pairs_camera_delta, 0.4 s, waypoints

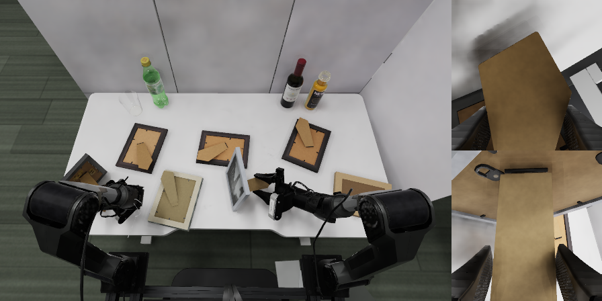R 105 110 790, -80 -20 57, 3 -95 -31, 49. L -431 149 802, -80 8 60, -46 55 -69, 57. Camera 848, -1 -44 -90

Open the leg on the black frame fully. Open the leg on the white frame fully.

R: position x=+0 y=+6 z=+2 rotation rx=-0.4 ry=+1.1 rz=-1.2 grip=-42 | L: position x=+3 y=+2 z=+4 rotation rx=-0.5 ry=+1.3 rz=-0.6 grip=-41
